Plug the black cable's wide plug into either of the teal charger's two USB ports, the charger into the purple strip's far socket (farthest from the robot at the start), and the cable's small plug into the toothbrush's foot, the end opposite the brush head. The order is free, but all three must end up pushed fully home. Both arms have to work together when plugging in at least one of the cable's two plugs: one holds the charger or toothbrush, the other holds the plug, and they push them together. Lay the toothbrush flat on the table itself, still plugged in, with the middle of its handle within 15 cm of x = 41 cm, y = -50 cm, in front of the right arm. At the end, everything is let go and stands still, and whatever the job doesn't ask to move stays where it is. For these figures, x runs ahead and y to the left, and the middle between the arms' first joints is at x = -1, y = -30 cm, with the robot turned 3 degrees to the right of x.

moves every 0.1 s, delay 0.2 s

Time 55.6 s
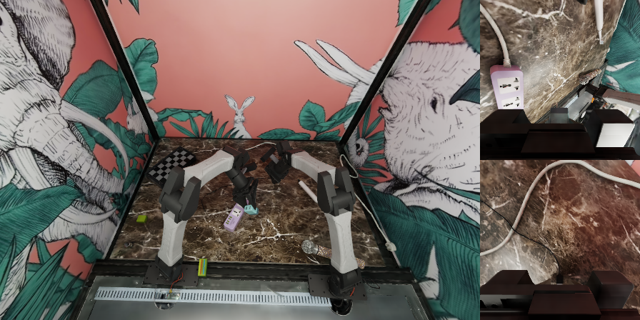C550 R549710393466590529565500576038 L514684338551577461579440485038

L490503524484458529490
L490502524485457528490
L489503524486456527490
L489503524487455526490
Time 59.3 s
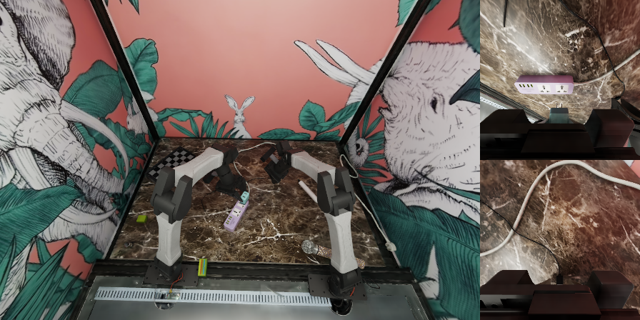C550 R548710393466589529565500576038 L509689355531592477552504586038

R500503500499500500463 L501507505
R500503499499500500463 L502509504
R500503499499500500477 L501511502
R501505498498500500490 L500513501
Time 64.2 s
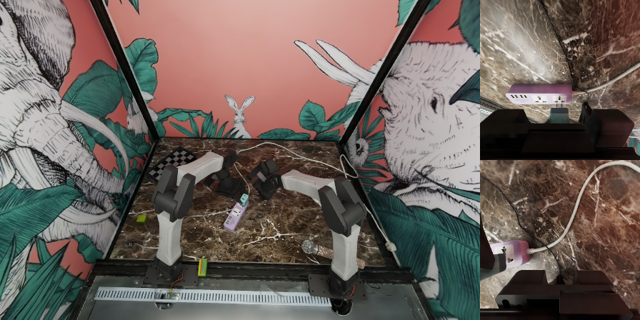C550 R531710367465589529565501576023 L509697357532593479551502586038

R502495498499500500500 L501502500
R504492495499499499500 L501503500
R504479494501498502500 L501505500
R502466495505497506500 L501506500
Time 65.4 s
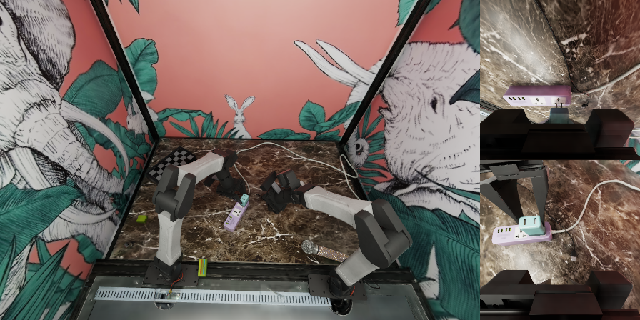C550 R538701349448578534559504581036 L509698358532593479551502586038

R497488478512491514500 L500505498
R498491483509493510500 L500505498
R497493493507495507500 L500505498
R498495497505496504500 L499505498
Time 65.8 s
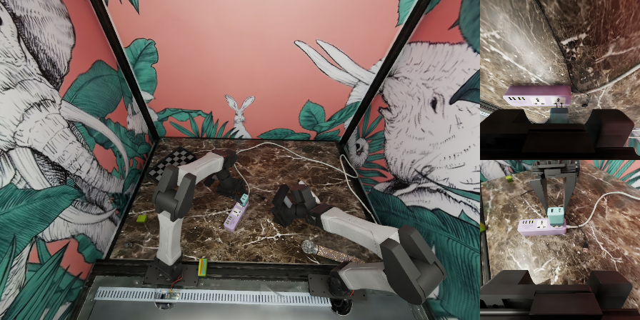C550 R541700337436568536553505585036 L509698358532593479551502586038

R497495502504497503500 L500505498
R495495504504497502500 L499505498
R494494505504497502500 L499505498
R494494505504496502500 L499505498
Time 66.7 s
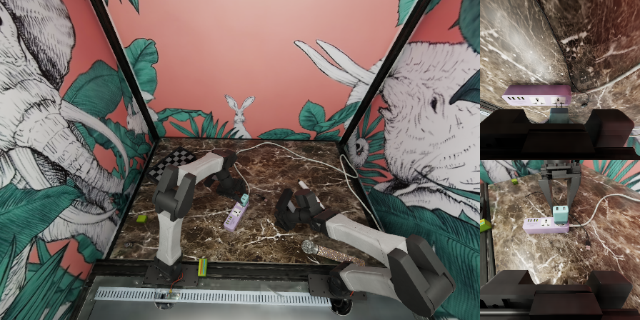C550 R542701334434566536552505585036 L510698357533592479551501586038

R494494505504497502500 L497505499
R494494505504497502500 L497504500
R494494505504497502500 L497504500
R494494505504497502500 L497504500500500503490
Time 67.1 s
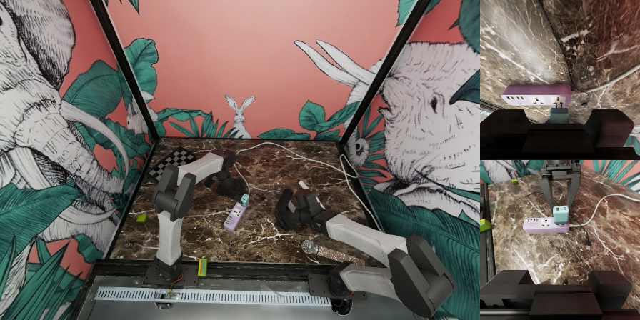C550 R542701334434566536552505585036 L510698357535591478550501586038

R494494505504497502500 L496504499
R495494504503497502500 L496503499500500502490
R496496503502498502500 L496502499500500501490
R497497502 L496501498
R497497502 L496502498
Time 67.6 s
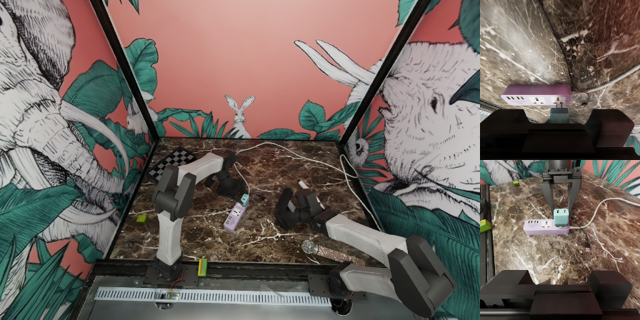C550 R542700334433564537551504586036 L510698357535591478550501586038

R498498501 L496503498
R499498501 L496503498
R499499501 L496503498
R499499501 L496503498
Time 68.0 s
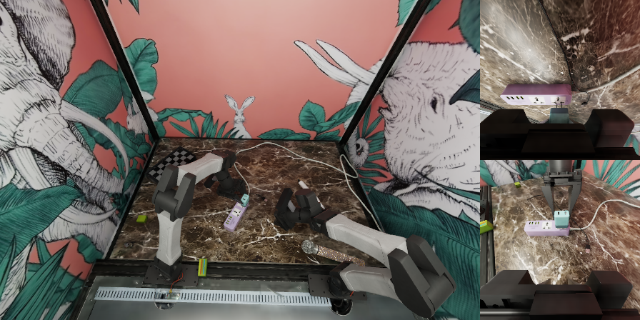C550 R541700335432564537550503586036 L510698357536591478550501586038

R499499501 L495503498
R499499501 L495503499
L495503499
L495503499
L496503498
L495503498
L496503499
L495503499
L495503499
L495503499
L496503498
L496503498
L495503499
L495503499
L495503499
L496503499
L496501499
L496500499
L497495499
L498491500
L499486500
L500481500
L499478501
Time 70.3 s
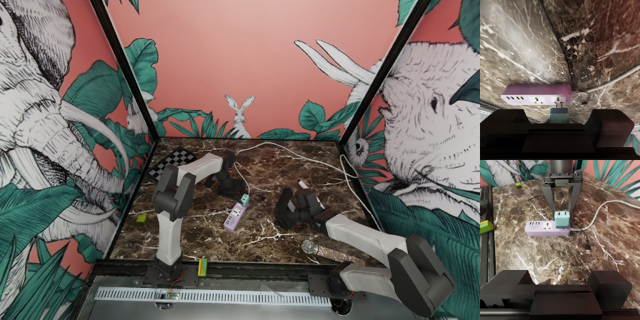C550 R541699335432563537550503587036 L510698357535591478550501586038

L499475501
L501479501
L502483500501500497490
L504485501501500496490
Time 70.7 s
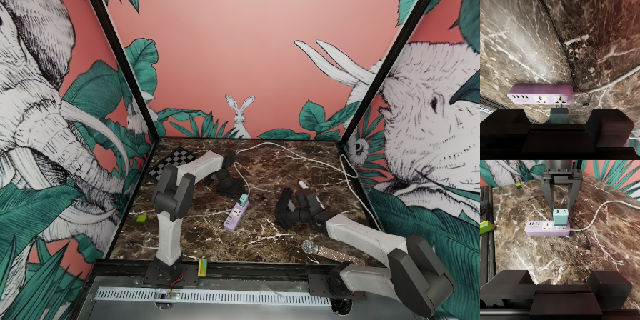C550 R541699335432563537550503587036 L508697357531592477551504586038

L504486502502500496490
L504489502502500496490
L504491502502500496490
L504493502502500496490
L505494502502500496490
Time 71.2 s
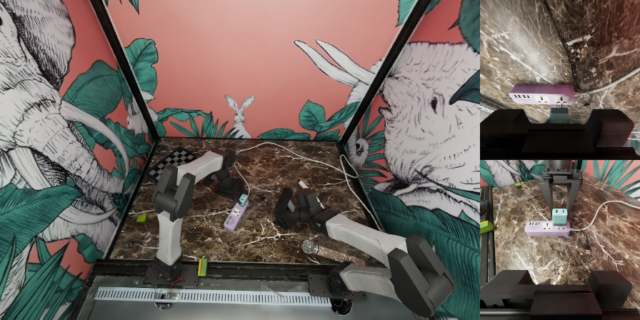C550 R541699335432563537550503587036 L508697356531592477551505586038

L505492503502500496490
L505492503502500496490
L505492503502500497490
L504492503502500497490
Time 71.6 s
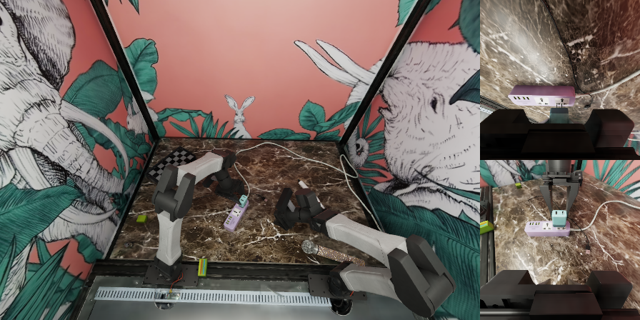C550 R541699335432563537550503587036 L508698356531592477551504586038

L504492503502500497490
L504492503502500497490
L504492503502500497490
L504492503502500497490
L504492503502500497490
L504492503502500497490
L504492502501500497490
L503492501
L502492500
L502492500
L502492500
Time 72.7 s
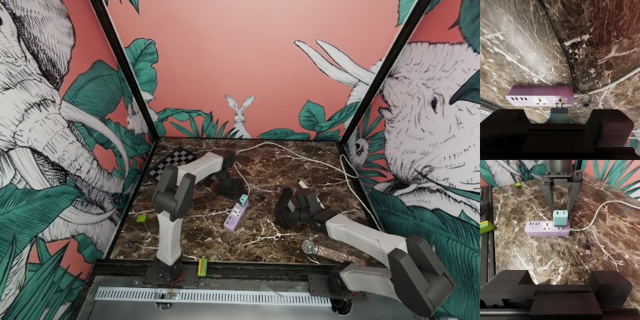C550 R541699335432563537550503587036 L508698357532592478551503586038

L502492500
L502493500
L502493500
L501494500
L501494500
L501495500
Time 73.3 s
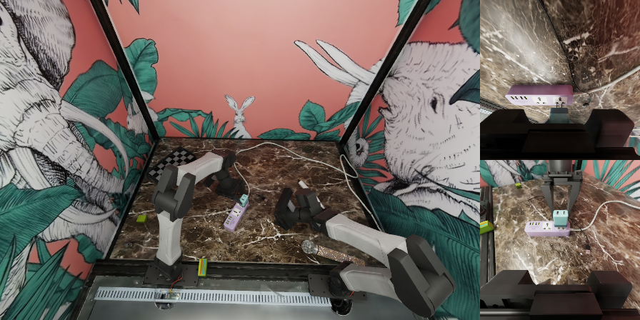C550 R541699335432563537550503587036 L509697357533592478551502586038

L501495500
L500495501
L500495501
L501495500
L501495500
L500495501
L500495500
L501495500
L501495500
L500495500
L500495500
L500495500
L500495500
L501495500
L501495501
L501495501
L500496501
L500497500
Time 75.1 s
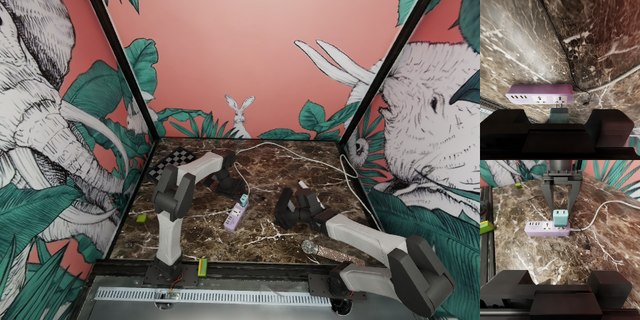C550 R541699335432563537550503587036 L509697357533592478551502586038

L500497500
L500497500
L500497500
L500497500
L500498500
L500498501
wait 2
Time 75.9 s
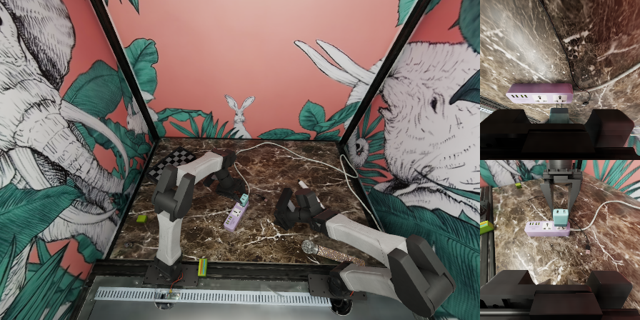C550 R541699335432563537550503587036 L509696357533592478551502586038

hold
L500500501501499501490
L501501500
hold
L501502500502500502490
L501504500
L501507500
L500508501
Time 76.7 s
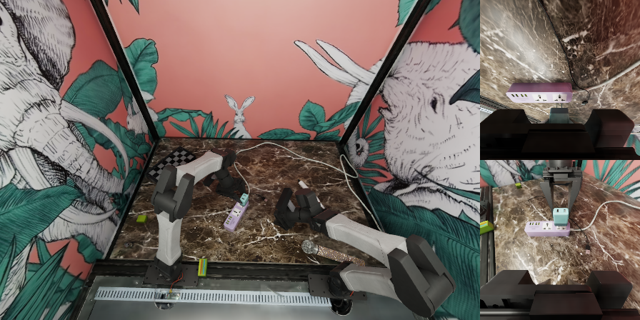C550 R541699335432563537550503587036 L509696357534592478551502586038

L500510501
L499512501501499503490
L499513500500499503490
L498514499500499503490
L498514498500499503490
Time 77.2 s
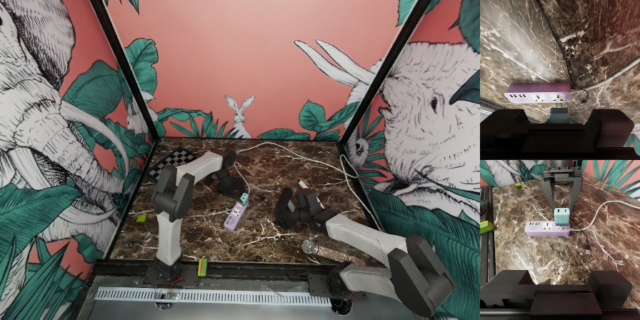C550 R541699335432563537550503587036 L509696358534592479551500586038

L498514497499499504490
L498513497499499504490
L498512498500499503490
L498512498500499503490
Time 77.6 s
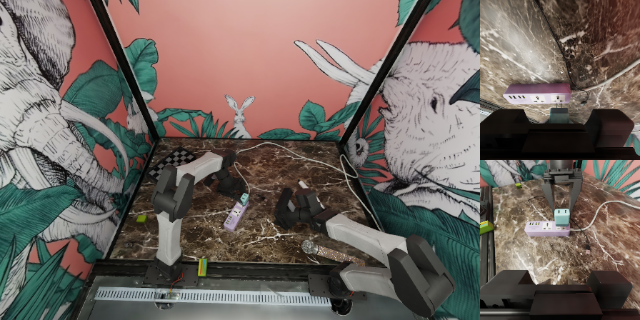C550 R541699335432563537550503587036 L509696358534592480551500586038

L498511498500499503490
L498510498499499504490
L498510498499500503490
L498510498500500503490
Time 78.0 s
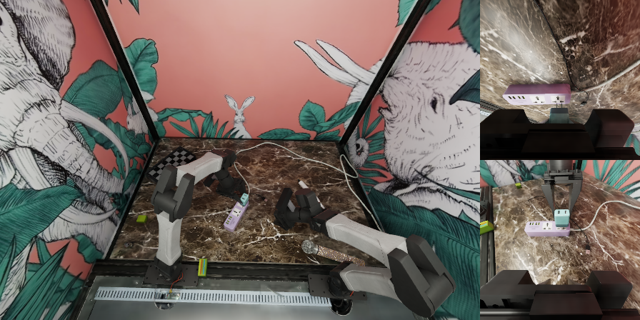C550 R541699335432563537550503587036 L509697358534592480551500586038

L498510498500500504490
L499510498500500503490
L498510498500500503490
L498510498499500503490
L498510498500500503490
L498510498499500503490
L499510498499500503490
L499510498500500503490
L499510498500500503490
L499508498
L498505498
L498503498500500502490
L498500498
L499502497
L499504497
L500506498
L499508498
L499509498
L499511498
L499512498
L499512497
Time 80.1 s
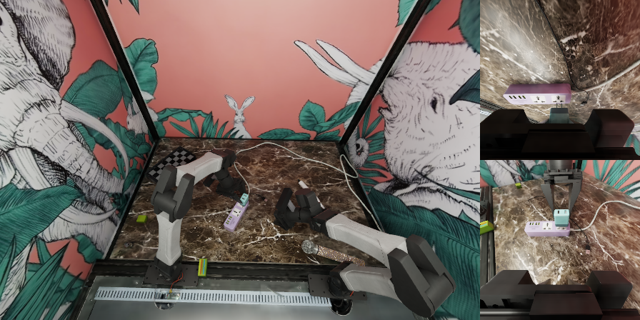C550 R541699335432563537550503587036 L509696357534592480551500586038

L499511497
L499511497
L499510497
L499510497
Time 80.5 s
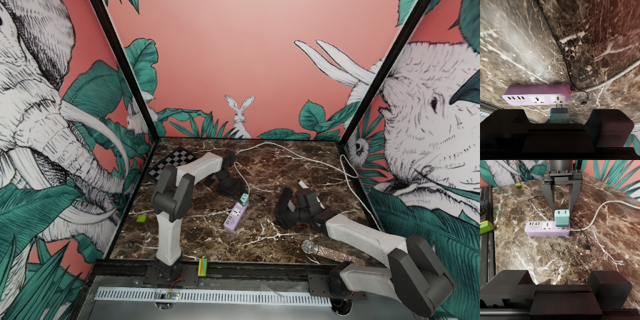C550 R541699335432563537550503587036 L509697358535592480551499586038

L499510497
L499510497
L499510497
L499510497
L498510497
L498508498
L499506499
L499506499
L499506499
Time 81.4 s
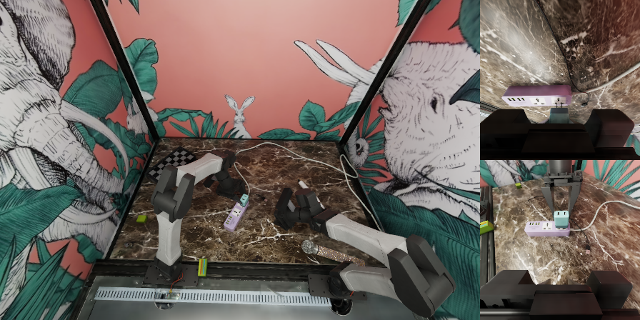C550 R541699335432563537550503587036 L509698357534592480551500586038

L499506499
L499506499
L499506499
L499506499
L499506499
L499506499
L499505499
L498505499
L498505499
L498504499
L497503499
L497502499
L496501499
L496502499
L496503499
L496503499
L496503499
L496503499
L496503499
L496503499
L496503499
L497503499
L497503499
L497503499
L497503499
L497503499
L497503499
L497503499
L497503499
L497503499
L497503499
L497503499
L498502498
L498502498
L498501498
L498499499
L499495499
L499491499
L500486501
L501481502
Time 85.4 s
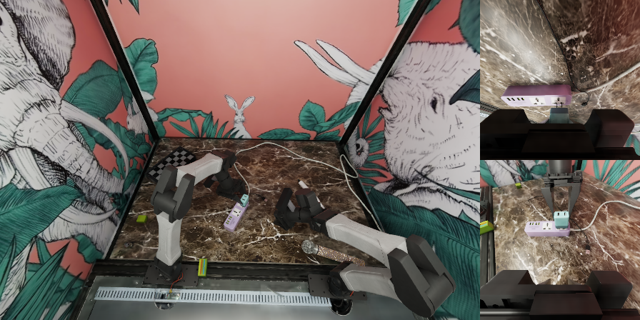C550 R541699335432563537550503587036 L510698357535592480551499586038

L504475503
L507471504501500495490
L508475505501500494490
L510478504502500493490
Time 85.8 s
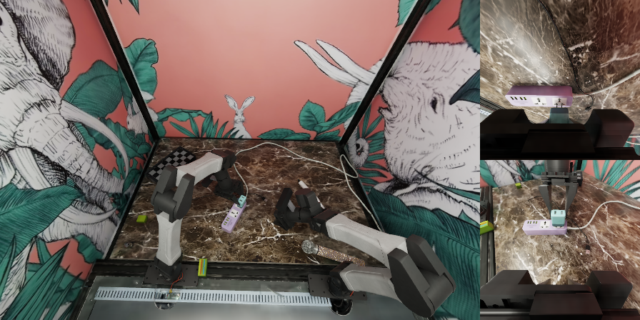C550 R541699335432563537550503587036 L506698356527594479551505586038

L512481505502500492490
L513482506503500491490
L513484506503500491490
L513487506503500491490
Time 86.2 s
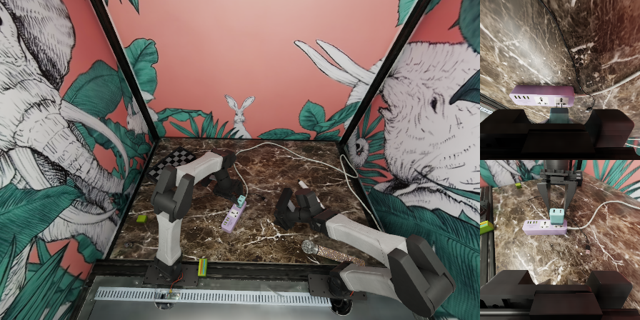C550 R541699335432563537550503587036 L505698355525594478551507586038

L513489506503500491490
L513490505502500491490
L513491505502500492490
L512492506503500492490
L512491506503500492490
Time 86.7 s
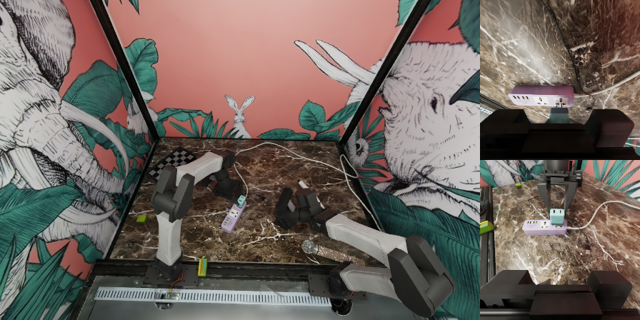C550 R541699335432563537550503587036 L506698355526594478551506586038

L511491506503500493490
L511491506503500493490
L510491506503500493490
L510491506503500493490
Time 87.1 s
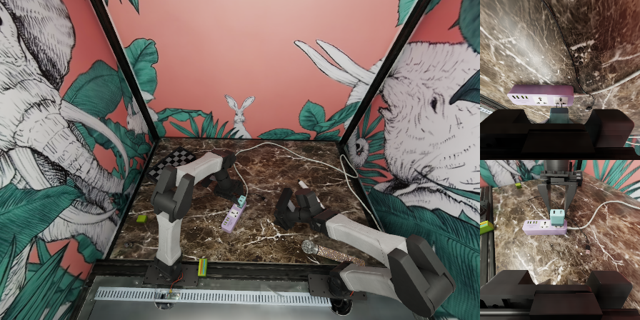C550 R541699335432563537550503587036 L506698355527594478551506586038

L510491507503500493490
L510491506503500494490
L510491506503500494490
L510491506503500494490
L510491506503500493490
L510491507503500493490
L509491506503500494490
L509492506503500494490
L509492506503500495490
L509492506503500495490
L508491506503500495490
L508491507503500495490
L508492506503500495490
L508492506503500495490
L508491506503500495490
L508491507503500495490
L508491506503500495490
L508491506503500495490
L508491506503500495490
L508492507503500495490
L508491506503500495490
L508492506502500495490
L507492505502500495490
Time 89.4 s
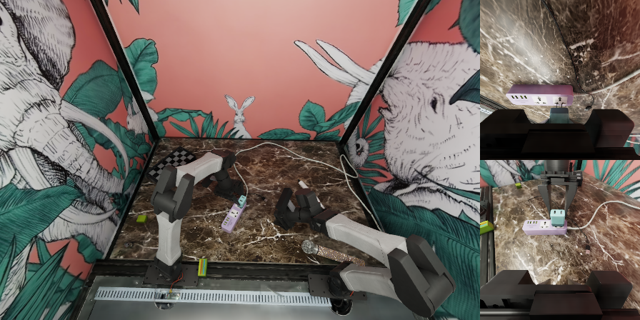C550 R541699335432563537550503587036 L507698356528593478551505586038

L507491503501500495490
L507491503501500495490
L507491503501500495490
L507491503501500495490
L507491503501500495490
L508491503501500495490
L508491503501500495490
L507491502501500495490
L500502501500500500490
L493514500500500505490
L489521499499500508490
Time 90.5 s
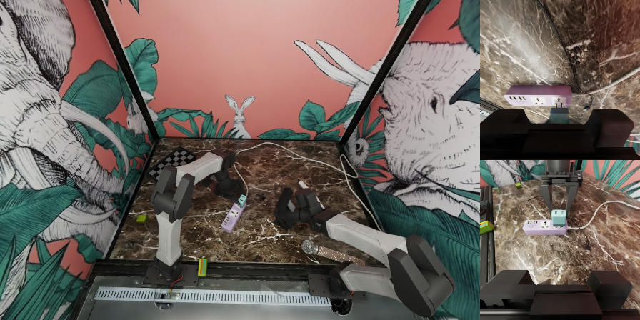C550 R541699335432563537550503587036 L507698356529594479551503586038

L487526499499500509490
L484529499499501511490
L479537498499501515490
L475543497498501517490
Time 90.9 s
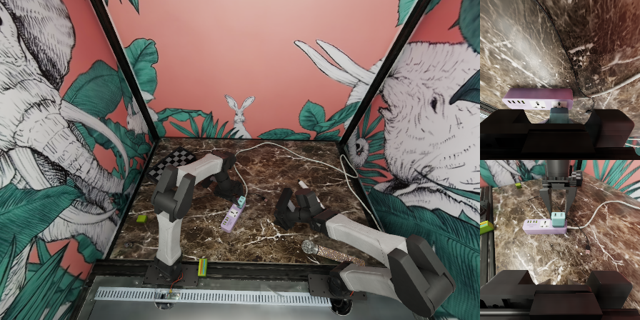C550 R541699335432563537550503587036 L506701356527594480551504586038

L470548496498501520490
L500500500500500500490
L500500500
hold
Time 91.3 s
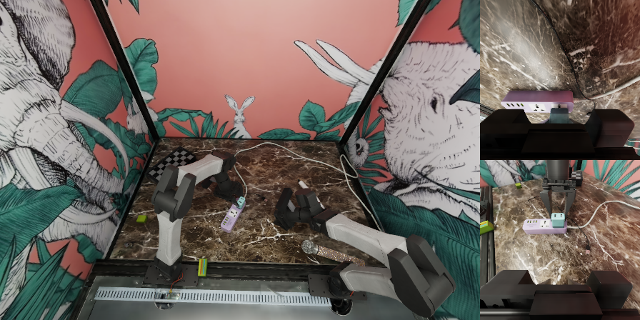C550 R541699335432563537550503587036 L505702356526594480551504586038

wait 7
L500500500
hold
hold
hold
hold
hold
hold
L501500501
hold
L503500501
L505500501
L506500502
L508500502
L510500502
L511500503
L510500503
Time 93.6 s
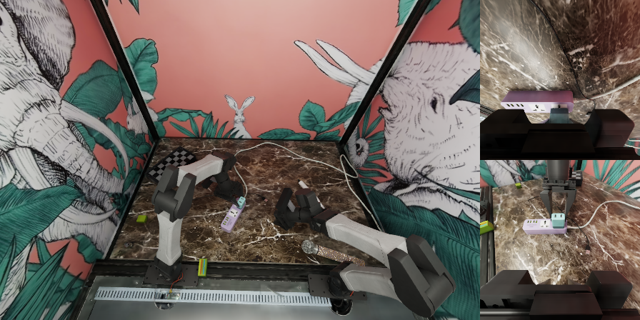C550 R541699335432563537550503587036 L506702356526594480552504585038

L509500502
L507500502
L506500502
L506500502
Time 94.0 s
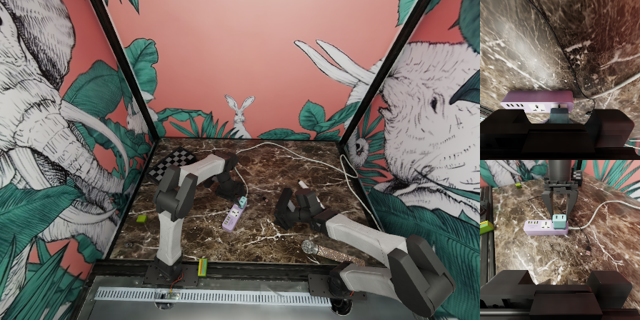C550 R541699335432563537550503587036 L507702356526595480552504585038

L506500502
L506500502
L505500501
L503500501
hold
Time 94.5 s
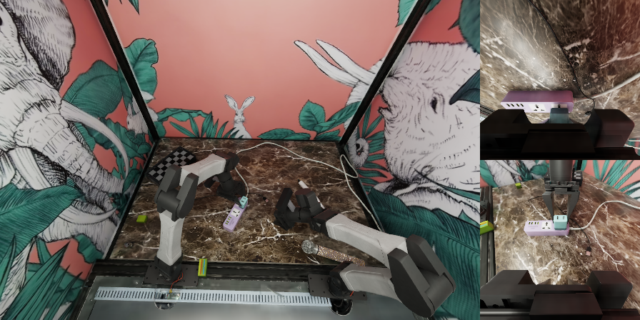C550 R541699335432563537550503587036 L508702357526595480552504586038

hold
hold
L500500500500500500523
L499500500500500500523
L499499500500500500522
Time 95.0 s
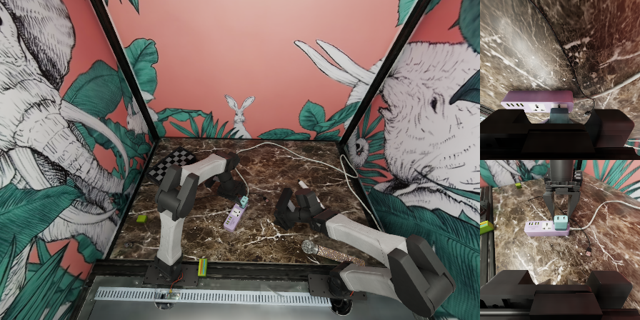C550 R541699335432563537550503587036 L509702357526594480551504586038

L500496499500500499505
L496487494498501499500
L492481489496502500500
L487466488494502501500
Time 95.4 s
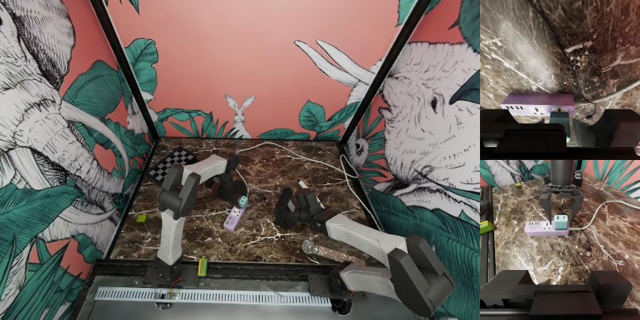C550 R541699335432563537550503587036 L508704357523595479551506586060

L484452491494503500500
L492441499498504497500
L498436503500505495500
L511442508503507493491
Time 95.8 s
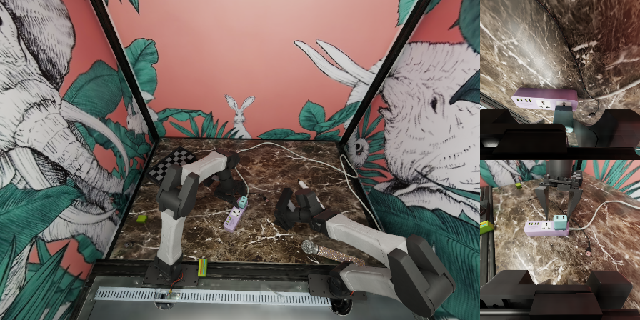C550 R541699335432563537550503587036 L506699356520595475551512585060

L520450510505509492491
L533468516507511489487
L543481519509514487500
L550502521511515485487
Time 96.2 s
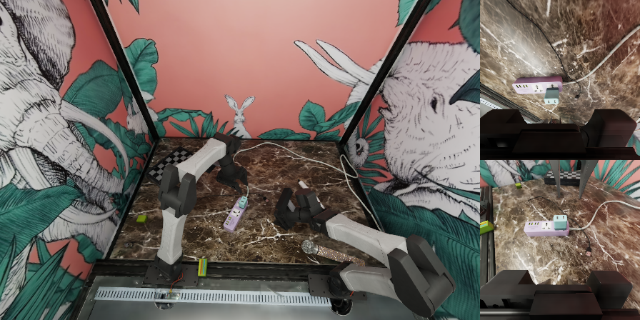C550 R541699335432563537550503587036 L510683364525595482555501584047

L553517523513515484500
L544531517511513486495
L538538513509511488507
L526535505505509491500
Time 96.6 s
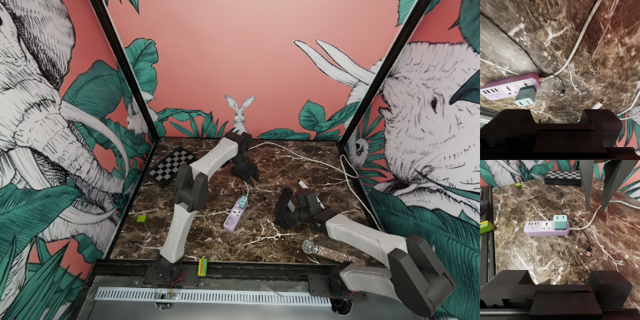C550 R541699335432563537550503587036 L525688371531594488564489576033

L517531499501507493500
L509520495499506495500
L503510492497505497500
L502499493498504496500
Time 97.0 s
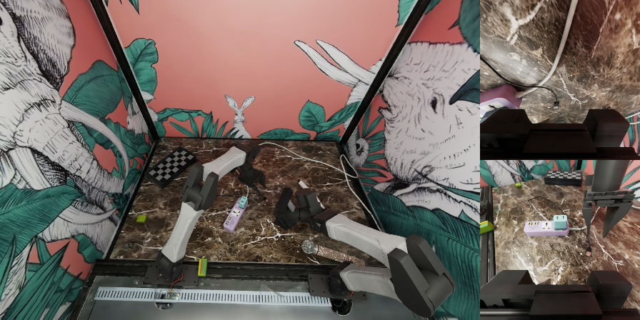C550 R541699335432563537550503587036 L532703372532594489569485571037

L502493494498503496500
L502491494499503496500
L502491494499503496500
L502491494499503496500
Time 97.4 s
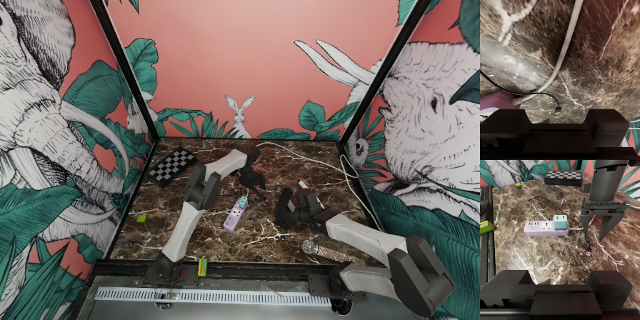C550 R541699335432563537550503587036 L532707371532594487569486571037

L501491494499503496500
L501491495499503496500
L501491496499503496500
L501490497500502496500
L501490497500502496500
L501490497500502496500
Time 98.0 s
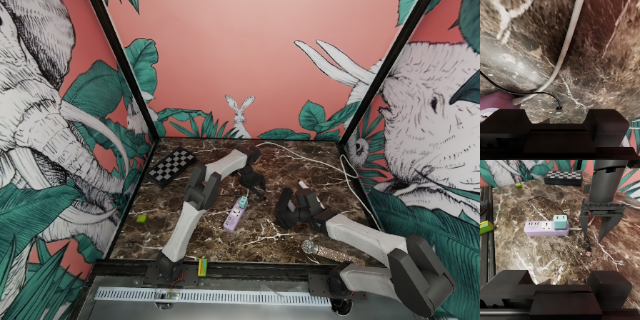C550 R541699335432563537550503587036 L532707371532594486570486570037

L501489498500502496500
L501488498500502496500
L501488498500502496500
L500493494497503499500
L498498490495503501500
L500507489492504504500
L503515489491505506500
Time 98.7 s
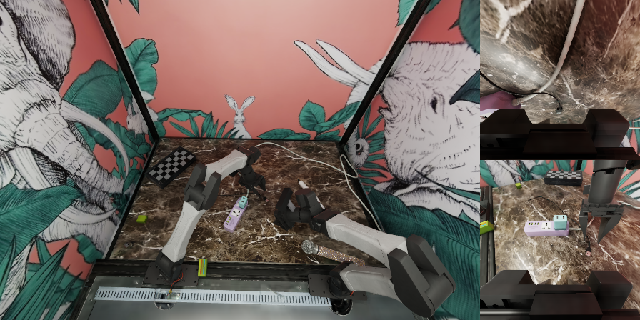C550 R541699335432563537550503587036 L532707370532594485570487570037

L506514494493505504500
L505510496495505503500
L502501498497503501500
L502496501
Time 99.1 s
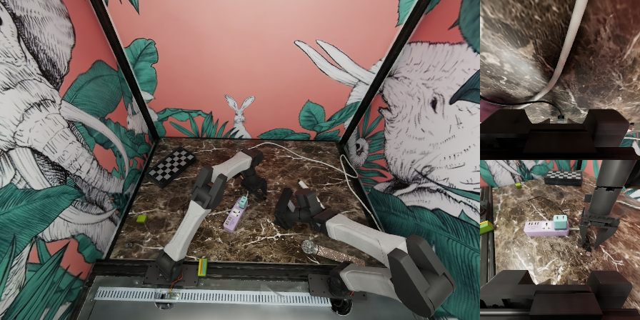C550 R541699335432563537550503587036 L534714368526594478573496568037

L502497500
L502497501500502499500
L502497501
L502497501
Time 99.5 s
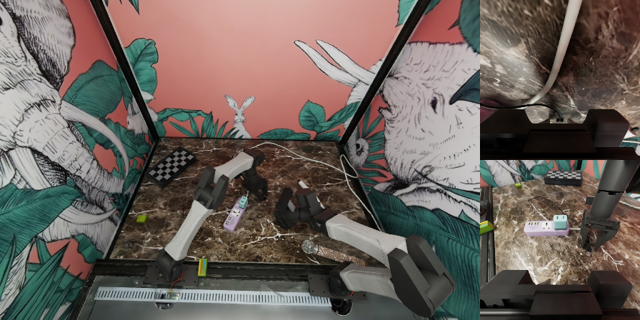C550 R541699335432563537550503587036 L534715369525594476573498568037

L502497501501502498500
L502497501501502498500
L502497501
L502497501
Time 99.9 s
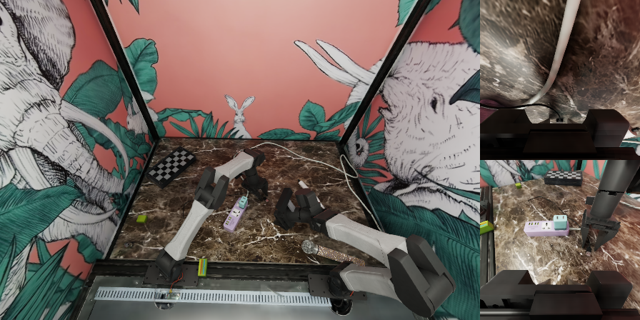C550 R541699335432563537550503587036 L534715369525594476574498568037

L502497501
L502497501
L502497501
L502497501
L502497500
L501497500
L501498500
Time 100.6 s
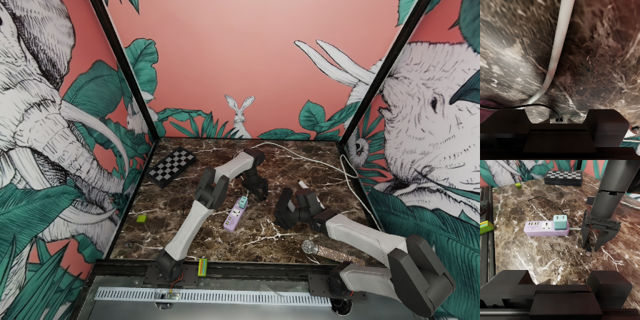C550 R541699335432563537550503587036 L535715369525594476574497567037

L501497500
L501497500
L501498500
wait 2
L501499500
L501499500500500499463
L501499500500500499463
L501499499500500499477
L500499499499500500489
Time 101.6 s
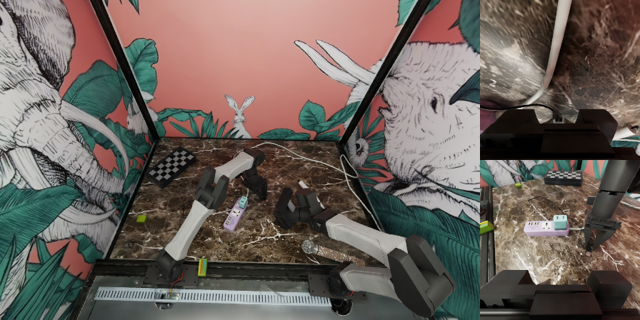C550 R541699335432563537550503587036 L535715369525594476575497566018

L499499498499500500489
L499499498499500500489
L499499498
L499499498
L499499498
L499499498
L499499498
L499499498
L494494494497501502490
L489489490495501504490
L489478499501505502490
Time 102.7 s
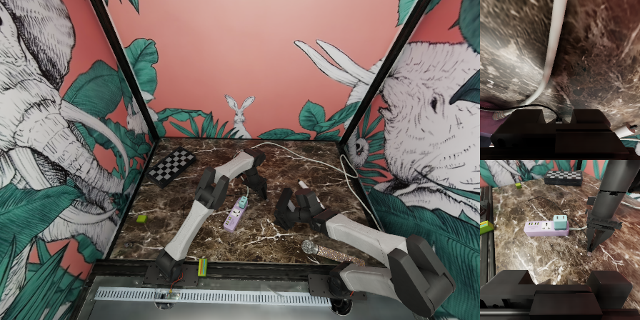C550 R541699335432563537550503587036 L535715369526594477575496566012

L491468511509508499490
L496462522526516495490
L498461527539523494490
L494458522545526495490
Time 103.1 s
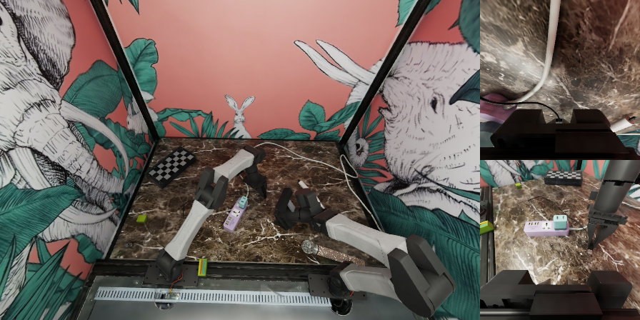C550 R541699335432563537550503587036 L534710369525594478579493562012

L496449521548527494490
L498446517549527495490
L497448517548525496490
L493452515548523499490
